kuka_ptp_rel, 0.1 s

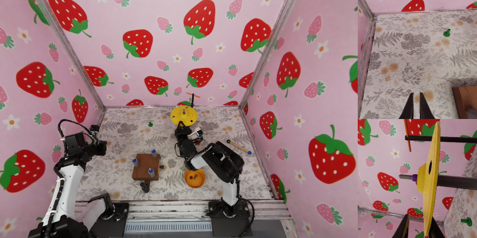R joints 43 109 41 78 36 82, 405 -70 211, 99 11 14, 14 -2 -99, 27. L joints 18 55 46 -35 16 16, 288 346 205, 74 -7 -66, -9 -100 0, 9. Camera -126 -56 898, 64 0 -77, -1 -100 -1

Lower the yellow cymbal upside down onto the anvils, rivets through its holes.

R: PTP_REL {A1 -0.03, A2 -0.02, A3 -0.07, A4 0.04, A5 0.01, A6 -0.09}
R: GRIP(20.9)
